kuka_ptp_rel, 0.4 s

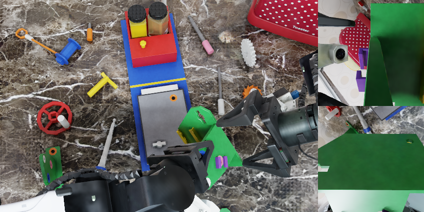R joints 13 68 66 -77 -49 53, 170 -136 231, -5 76 -64, -60 -54 -59, 94. L joints -78 78 59 -12 -28 109, 159 -79 235, 60 -65 -47, 14 66 -74, 7. Camera 1 -2 853, 36 1 -93, 0 -100 -1

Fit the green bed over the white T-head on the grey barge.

R: PTP_REL {A1 0.08, A2 0.07, A3 -0.04, A4 0.15, A5 0.00, A6 0.09}
R: GRIP(94.8)
L: PTP_REL {A1 0.56, A2 -0.06, A3 -0.01, A4 -0.65, A5 1.09, A6 -0.39}
L: GRIP(0.0)
